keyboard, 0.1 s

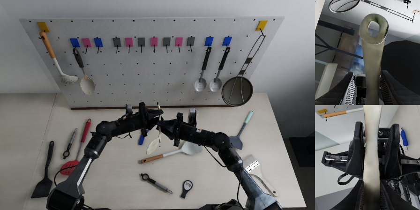R 21 733 382, -94 9 34, 0 96 -27, 18. L 19 753 438, 92 10 38, -3 -95 32, 30. Camera 1181, 1 84 54, 100 -1 0

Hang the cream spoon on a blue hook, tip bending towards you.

R> x18 L> x30
